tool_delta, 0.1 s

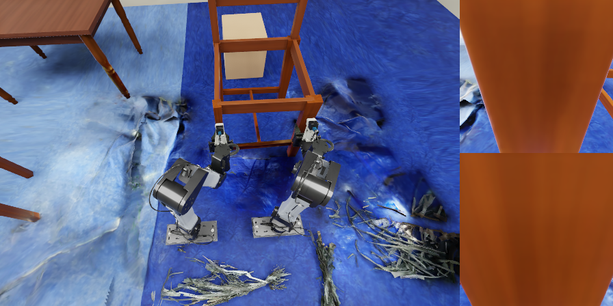R 304 707 528, -2 1 100, 100 -3 2, 50. L -60 719 512, -10 7 99, 100 0 10, 28. Camera 957, -2 87 49, 100 2 0

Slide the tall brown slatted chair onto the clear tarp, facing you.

R501465516523500504461 L511462478525505500472
